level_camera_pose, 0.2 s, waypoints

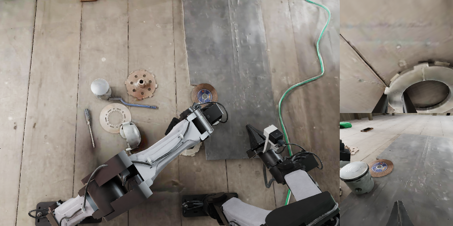R 370 695 90, -42 29 86, 90 -1 44, 0. L 132 763 63, -1 100 -4, 88 -1 -47, 21. Camera 768, 13 97 19, 99 -13 0
R592674272458529586590499544000 L533691266499600496588499453021

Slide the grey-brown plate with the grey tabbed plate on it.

L533690268500600498588500452011
